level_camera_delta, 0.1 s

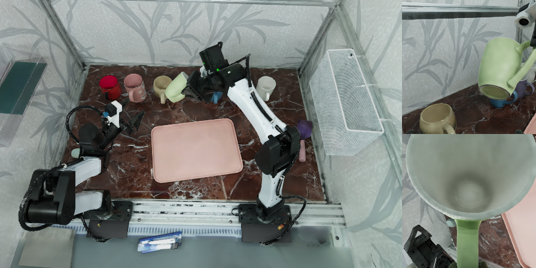R -42 709 532, -66 72 23, 66 69 -28, 13. L -232 751 496, 62 -9 78, 78 6 -62, 74. Camera 989, 2 89 46, 100 -2 0

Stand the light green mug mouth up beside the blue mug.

R512528521518500471487 L476524508479476491498
